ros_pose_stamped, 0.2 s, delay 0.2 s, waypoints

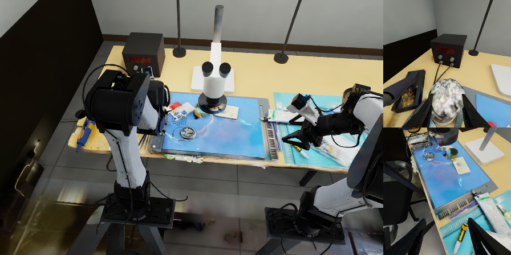R 246 -200 118, 30 65 -70, 91 -42 0, 76. L 419 279 89, 90 33 -28, 34 -94 -2, 50. Camera -236 63 722, 61 5 -79, 9 -100 0
right_pose: {position: {x: 0.2459, y: -0.1997, z: 0.1184}, orientation: {x: -0.777, y: -0.498, z: -0.324, w: 0.209}}
right_gripper: {position: 0.0761}
left_pose: {position: {x: 0.4190, y: 0.2790, z: 0.0892}, orientation: {x: -0.789, y: -0.131, z: -0.590, w: 0.111}}
left_gripper: {position: 0.0496}

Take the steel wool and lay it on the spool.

right_pose: {position: {x: 0.2453, y: -0.1995, z: 0.1172}, orientation: {x: -0.779, y: -0.495, z: -0.325, w: 0.207}}
right_gripper: {position: 0.0756}
left_pose: {position: {x: 0.4199, y: 0.2870, z: 0.0901}, orientation: {x: -0.781, y: -0.143, z: -0.596, w: 0.122}}
left_gripper: {position: 0.0438}
